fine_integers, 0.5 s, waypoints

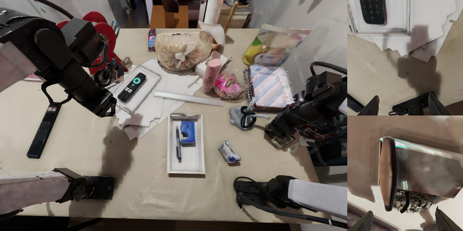R 239 -378 26, 8 4 -100, -70 71 -3, 75. L 232 222 159, -1 1 -100, -51 -86 0, 60. Camera 52 -3 550, 38 2 -92, 3 -100 -1
23907,-37823,2598,-11542,28263,83,7500,23233,22167,15940,-30244,8370,170,5959

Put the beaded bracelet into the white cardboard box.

22902,-37675,1362,-11823,28599,210,7625,23240,22165,15939,-30251,8350,171,6038
